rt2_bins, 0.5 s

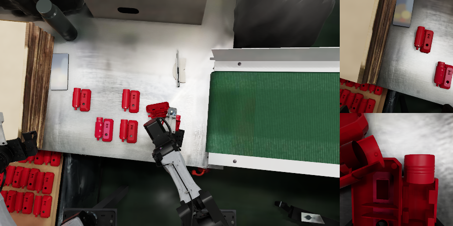R 347 -77 16, 36 -7 -93, -20 -98 0, 71. L 310 368 294, 50 9 -86, 18 -98 1, 94. Camera 286 -92 1083, 12 1 -99, 0 -100 -1

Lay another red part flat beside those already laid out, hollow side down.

0 104 134 150 129 128 128 89 169 105 122 86 94 142 1
